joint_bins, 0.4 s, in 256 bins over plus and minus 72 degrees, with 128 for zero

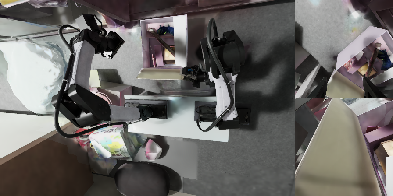R joints 11 154 27 44 -67 -56, 142 11 158, -13 92 -38, 91 -4 -41, 0. L joints 21 114 72 -50 0 -23, 321 298 292, -2 -1 -100, 70 -72 -1, 56. Camera 266 -65 987, -27 31 -91, -6 -95 -30

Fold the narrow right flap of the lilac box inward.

131 89 134 83 148 129 0 128 128 128 128 128 128 158
